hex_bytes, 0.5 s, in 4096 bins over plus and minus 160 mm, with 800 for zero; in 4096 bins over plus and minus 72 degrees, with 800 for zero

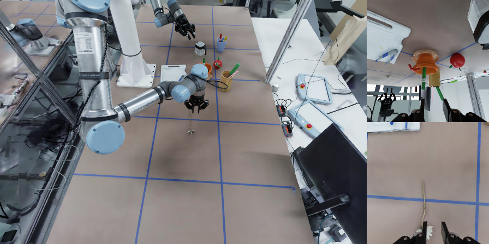R 72 875 690, 0 100 5, 100 0 -1, 29. L 62 792 1319, 48 43 -76, 84 0 54, 37. Camera 1006, 0 82 57, 100 0 0

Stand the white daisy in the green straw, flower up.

74178B8DF8068197FDC6E7FF7E2804801800804958
